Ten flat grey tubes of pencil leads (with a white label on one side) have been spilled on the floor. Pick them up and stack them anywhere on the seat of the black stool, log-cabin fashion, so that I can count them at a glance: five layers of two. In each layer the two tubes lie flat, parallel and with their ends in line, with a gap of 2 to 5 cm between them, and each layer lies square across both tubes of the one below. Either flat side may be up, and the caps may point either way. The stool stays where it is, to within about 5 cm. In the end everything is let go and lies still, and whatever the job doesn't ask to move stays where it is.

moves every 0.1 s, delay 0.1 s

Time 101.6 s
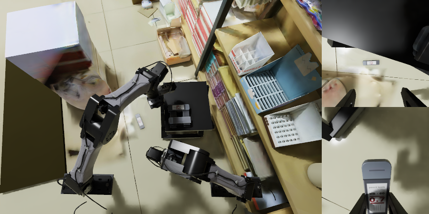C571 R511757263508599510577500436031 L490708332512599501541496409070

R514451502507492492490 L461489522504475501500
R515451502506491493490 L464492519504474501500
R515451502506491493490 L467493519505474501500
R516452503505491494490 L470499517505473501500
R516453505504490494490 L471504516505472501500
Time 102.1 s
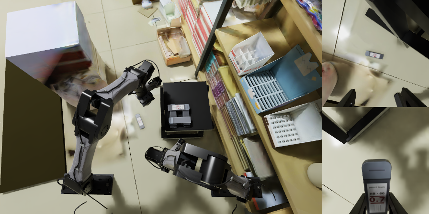C571 R512742265510598517582501443031 L476715336507600501565497424070

R517453506503490495490 L473509514505472501500
R517454508503490495490 L475514512504473501500
R519455511503490495490 L479520509504473501500
R519456513502490495490 L482526508503473500500
R520457514502489495490 L483534503502473501500
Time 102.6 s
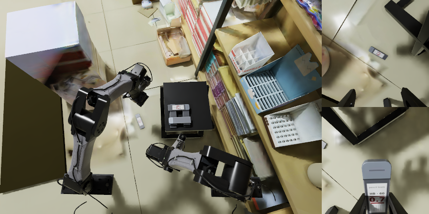C571 R514727268509598520588502453031 L467722337504600504584499446070

R520458515501489495490 L484540501501472501500
R519458517501488496490 L486541499501473501500
R518459518501488496490 L488539499502474501500
R515459520500488498490 L491538500503474501500
R512460522500487499490 L492538499503474501500
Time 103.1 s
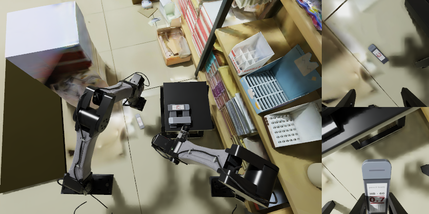C571 R519715274509598520593499463031 L463739334502600503596499470070

R510462526499487500490 L494539499503474501500
R509465526497486501490 L495540497502475501500
R508468530495485501490 L498538496502475501500
R508470532494483502490 L499535495502474501500
R506473529494484502490 L500529496502476501500
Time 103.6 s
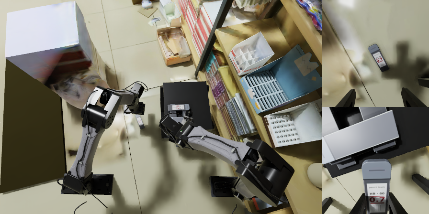C571 R524706287507598518596498474031 L461756330501600502600499497070

R507480529492483502490 L503528495505478502500
R508487529490483501490 L504528494506478502500
R508493527490484501490 L504526494507480502500
R507496523490485500490 L502523496507481502500
R504497516490487500490 L501518500507483503500
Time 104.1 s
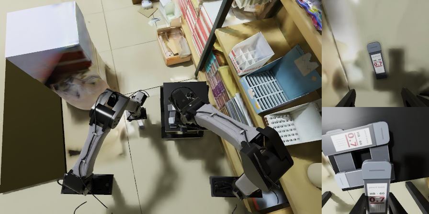C571 R527700303502599511599499488031 L463768325499600505598500520070

R502497513491488501490 L500514503507485503500
R502497510492491501490 L500512503506488502500
R503496506493492501490 L499509502505490502500
R501496504495494501490 L498508501504491502500
R500496503495495501490 L497507500503492503500
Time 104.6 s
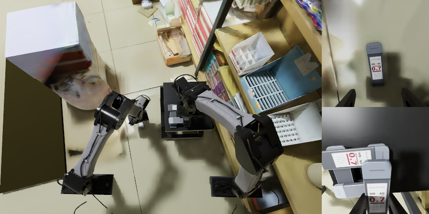C571 R529701311501600504600499499031 L464773324498599510595499531070

R500496503496496501490 L497507500503492503500
R500496504496496501490 L497506500502493503500
R501496504496497501490 L497506500502493503500
R500496502496497501490 L497504501502494503500
R499496499497498501490 L497502503503495502500
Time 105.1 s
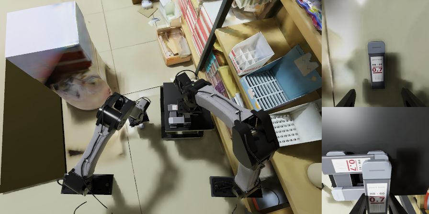C571 R530701314501600501600499503031 L464776322496599511593499536070

R499496496497499501490 L498500504503496502500
R498495496 L497499505502496502500
R498495497 L496499503501497503500
R498495497 L496500502501497503500
R498497497 L497500502501498502500
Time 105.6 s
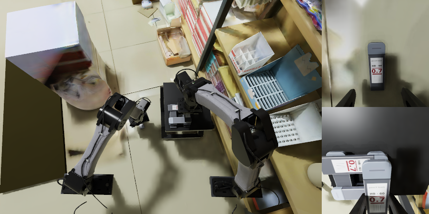C571 R530701314501600499600499504031 L464777323496599512592499538070

R499498497 L498500501
R499498499
R499498500
R499498501
hold
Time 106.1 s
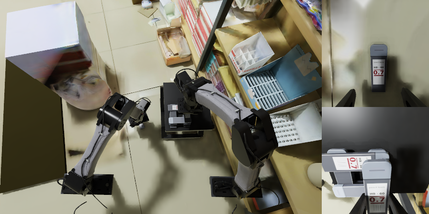C571 R530700314501600497600500504031 L464777323494599513592500540070

hold
R499506500 L503514502500499500500
R499513499501499500490 L505529504
R499513499 L504527502
R499517499 L501521498
R499519499 L500513501
R499519499 L503508507
